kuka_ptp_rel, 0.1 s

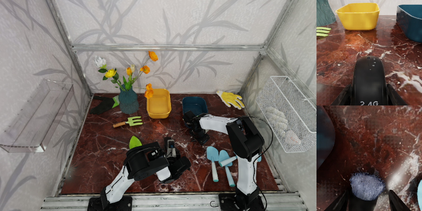R joints 33 116 74 -47 21 83, 346 -179 18, 19 -30 -93, -81 -59 3, 61. L joints -67 124 44 37 -62 -39, 287 14 23, 95 4 -31, 4 -100 0, 51. Camera -155 98 900, 66 -3 -75, -2 -100 1

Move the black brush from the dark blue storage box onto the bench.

R: PTP_REL {A1 -0.66, A2 -2.33, A3 0.17, A4 -0.96, A5 -1.42, A6 -5.56}
R: GRIP(60.6)
L: GRIP(10.3)
